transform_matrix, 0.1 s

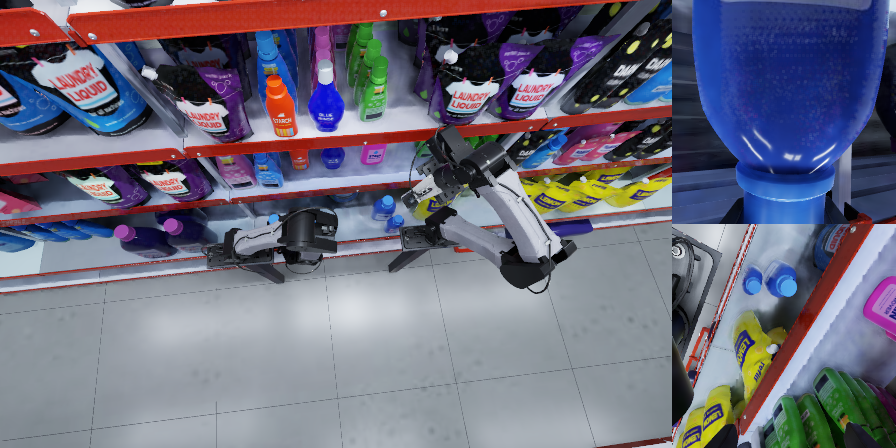R 105 -261 521, 27 7 -96, 83 48 27, 65. L 127 214 238, 82 38 -44, -43 90 -2, 41. Camera -215 23 1288, 28 -2 -96, -9 -100 0
right matrix: -0.479 0.834 0.274 0.105 0.875 0.480 0.067 -0.261 -0.076 0.272 -0.959 0.521; gripper: 0.065
left matrix: -0.388 -0.425 0.818 0.127 -0.199 0.905 0.376 0.214 -0.900 -0.017 -0.436 0.238; gripper: 0.041

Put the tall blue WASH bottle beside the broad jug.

right matrix: -0.480 0.834 0.273 0.105 0.874 0.482 0.066 -0.261 -0.077 0.270 -0.960 0.520
left matrix: -0.389 -0.447 0.805 0.123 -0.199 0.894 0.401 0.218 -0.900 -0.004 -0.437 0.238; gripper: 0.000
